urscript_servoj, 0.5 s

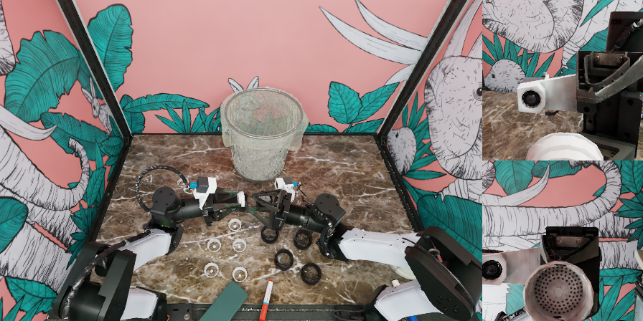R joints 42 83 30 57 -34 95, 239 28 248, 26 96 7, -3 8 -100, 67. L joints -19 76 24 63 65 -9, 250 82 252, 16 -98 8, -99 -16 1, 34. Camera -141 64 890, 64 0 -77, 1 -100 0
servoj([0.7368, 1.4509, 0.5321, 0.9997, -0.5848, 1.6509]) # right
rq_move(66) # right
servoj([-0.3253, 1.3349, 0.4255, 1.0918, 1.1401, -0.1640]) # left
rq_move(161) # left

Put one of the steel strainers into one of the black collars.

servoj([0.7914, 1.5794, 0.6509, 1.0386, -0.5221, 1.6509]) # right
rq_move(69) # right
servoj([-0.3254, 1.3349, 0.4256, 1.0918, 1.1390, -0.1640]) # left
rq_move(255) # left
